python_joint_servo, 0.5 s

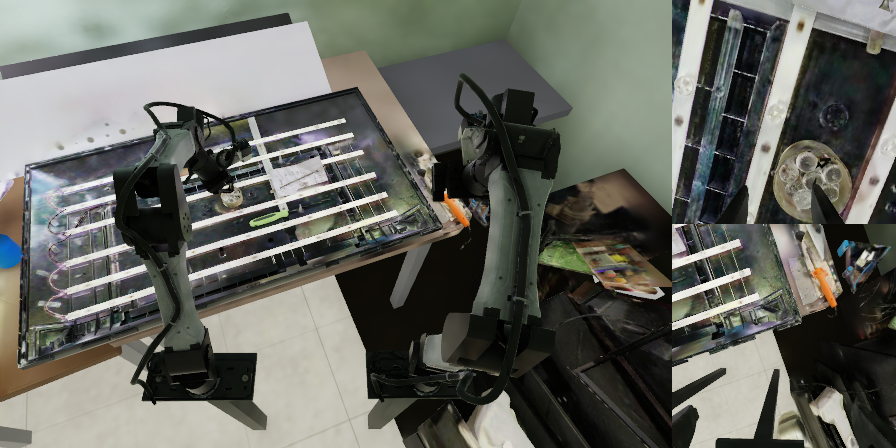R joints -12 78 99 -86 -5 -12, 273 -274 296, 43 0 -90, 2 -100 1, 92. L joints 6 126 101 -53 16 60, 477 237 50, 24 -24 -94, -82 -57 -6, 37. Camera -171 -22 881, 53 -3 -85, -1 -100 2
right.servo_j([-0.216, 1.367, 1.724, -1.497, -0.082, -0.213])
right.gripper.move(0.092)
left.servo_j([0.110, 2.197, 1.763, -0.924, 0.274, 1.054])
left.gripper.move(0.037)

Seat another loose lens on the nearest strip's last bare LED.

left.servo_j([0.107, 2.225, 1.755, -0.920, 0.272, 1.108])
left.gripper.move(0.039)
